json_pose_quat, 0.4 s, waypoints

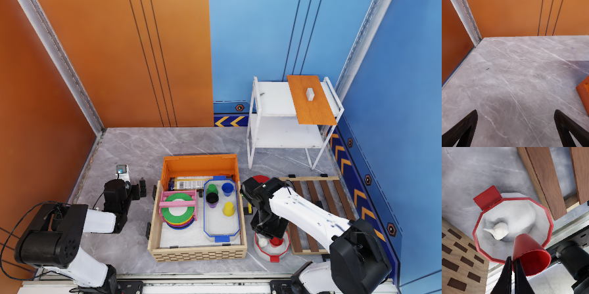R 153 -211 100, -9 -15 -98, -51 -84 18, 4. L 383 320 82, 90 16 -41, 13 -99 -9, 97. Camera -140 -52 891, 65 0 -76, -1 -100 -1
{"right": {"position": [0.153, -0.211, 0.100], "rotation": [0.086, 0.959, -0.269, -0.022], "gripper": 0.004}, "left": {"position": [0.383, 0.320, 0.082], "rotation": [0.075, -0.839, -0.030, -0.538], "gripper": 0.097}}

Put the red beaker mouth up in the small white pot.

{"right": {"position": [0.150, -0.210, 0.067], "rotation": [0.082, 0.960, -0.265, -0.022], "gripper": 0.000}}
